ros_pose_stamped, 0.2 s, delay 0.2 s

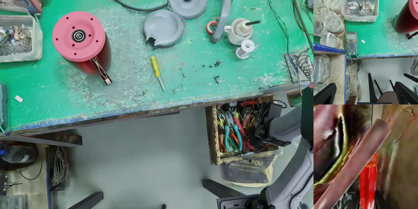R 212 -457 -172, -3 -39 -92, 0 -92 39, 23. L 273 358 320, 49 2 -87, 1 -100 -2, 92. Camera 183 -41 801, 20 -2 -98, -11 -99 0
right_pose: {position: {x: 0.2117, y: -0.4570, z: -0.1723}, orientation: {x: 0.980, y: -0.001, z: -0.013, w: 0.197}}
right_gripper: {position: 0.0231}
left_pose: {position: {x: 0.2731, y: 0.3577, z: 0.3202}, orientation: {x: -0.968, y: -0.002, z: -0.252, w: 0.011}}
left_gripper: {position: 0.0920}

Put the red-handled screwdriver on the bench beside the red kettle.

right_pose: {position: {x: 0.1998, y: -0.4469, z: -0.0828}, orientation: {x: 0.992, y: 0.027, z: -0.076, w: 0.096}}
right_gripper: {position: 0.0000}
